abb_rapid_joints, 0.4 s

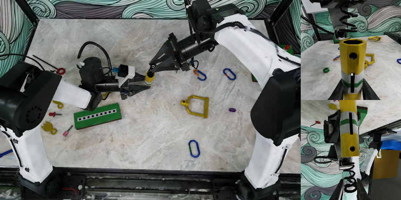R joints 21 117 104 -69 -66 91, 332 -16 220, -26 88 -41, -94 -33 -12, 19. L joints -21 120 46 62 63 18, 339 15 110, 9 -99 -7, -99 -8 -12, 28. Camera -2 -18 698, 42 3 -91, 2 -100 -2
T_ROB_R: MoveAbsJ [20.7,116.7,104.1,-69.1,-65.8,91.4], vmax, fine, tool0;
T_ROB_R: g_MoveTo 19.2;
T_ROB_L: MoveAbsJ [-20.7,119.5,45.7,62.2,63.2,17.5], vmax, fine, tool0;
T_ROB_L: g_MoveTo 28.2;

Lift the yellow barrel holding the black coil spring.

T_ROB_R: MoveAbsJ [21.0,117.0,102.6,-68.7,-66.9,90.3], vmax, fine, tool0;
T_ROB_R: g_MoveTo 0.0;
T_ROB_L: g_MoveTo 0.0;
